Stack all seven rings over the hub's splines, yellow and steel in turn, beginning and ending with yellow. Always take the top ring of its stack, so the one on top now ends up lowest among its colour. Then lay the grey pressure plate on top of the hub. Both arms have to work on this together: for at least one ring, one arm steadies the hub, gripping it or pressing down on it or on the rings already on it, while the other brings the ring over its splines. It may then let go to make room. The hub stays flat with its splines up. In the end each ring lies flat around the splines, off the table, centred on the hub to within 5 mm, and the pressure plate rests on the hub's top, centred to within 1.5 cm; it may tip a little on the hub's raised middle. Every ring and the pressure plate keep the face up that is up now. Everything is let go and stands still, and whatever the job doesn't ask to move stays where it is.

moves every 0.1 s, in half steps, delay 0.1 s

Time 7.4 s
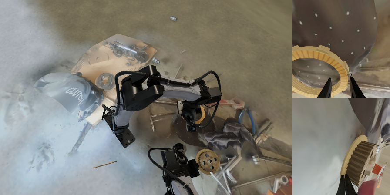C566 R557700249574563523560423521000 L546693310500600501400500496028

R497512496 L495502502
R497512496
R497512496
R497512496
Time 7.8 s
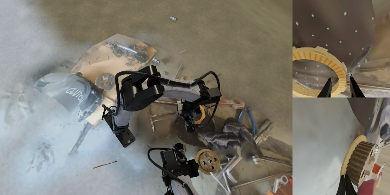C566 R557700249574563523559422520000 L546693310499600501400499496028

R497512496
R495512496497500505500
R495512496497500505500
R495512496497500505500
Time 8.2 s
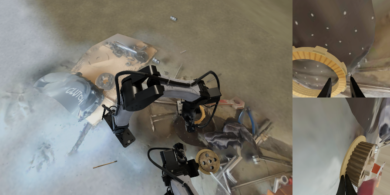C566 R557700249575562523559422520000 L546693310499600501400499496028

R495512496495500506500
R495512496495500506500
R495512496495500506500
R495510496496500505500
R495510496496500505500 L500498500500500500478
R495510496496500505500 L500498500500500500478
